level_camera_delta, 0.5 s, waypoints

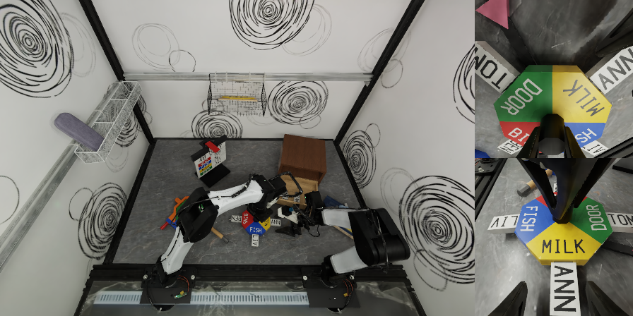R 185 856 338, -86 51 5, 7 3 100, 59. L 93 825 357, 1 100 0, 64 0 -77, 26. Camera 894, 1 77 64, 100 -1 0

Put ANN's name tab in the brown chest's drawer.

R503505506503501497478 L499502498500498501493
